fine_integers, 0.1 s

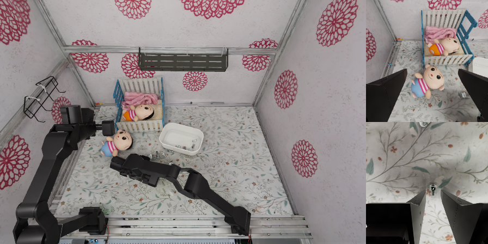R 213 139 24, 23 1 -97, -32 -94 -8, 25. L 348 303 287, 77 -1 -63, -1 -100 1, 86. Camera -126 -65 881, 63 0 -77, -1 -100 0
21321,13934,2436,-30319,5103,-3502,2472,34825,30271,28745,28272,-65,13399,8600

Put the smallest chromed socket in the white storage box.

21425,13933,1938,-30331,5036,-3489,2454,34818,30248,28772,28266,-87,13413,8600
